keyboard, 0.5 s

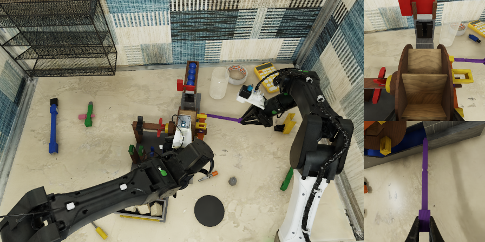R 210 751 424, -68 73 -3, 24 27 93, 13. L 1 679 318, 9 57 82, 99 1 -12, 58. Camera 827, -1 87 49, 100 1 0

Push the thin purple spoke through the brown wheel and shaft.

R> a15 r35 s12 k13 e16 j2 x13 L> x41
